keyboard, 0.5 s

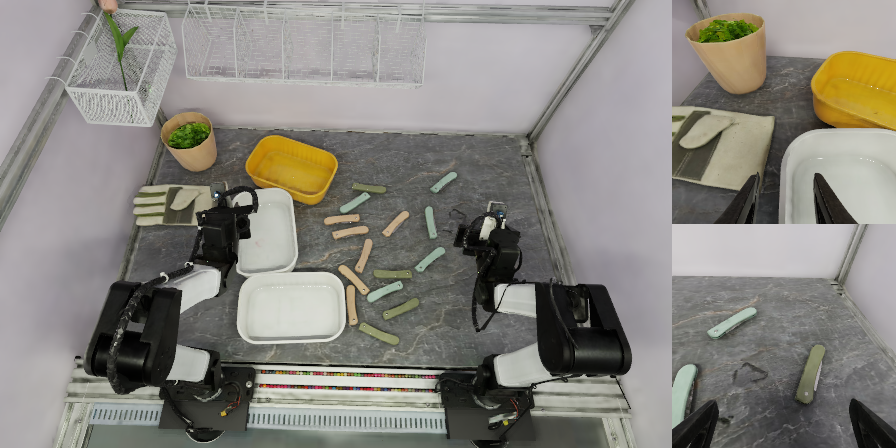R 389 845 465, 21 38 90, 98 -8 -19, 94. L -247 820 490, -16 42 89, 99 5 16, 39. Camera 936, 2 88 48, 100 -2 0

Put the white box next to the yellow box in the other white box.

L> d118 r10 s20 k28 l4 x1
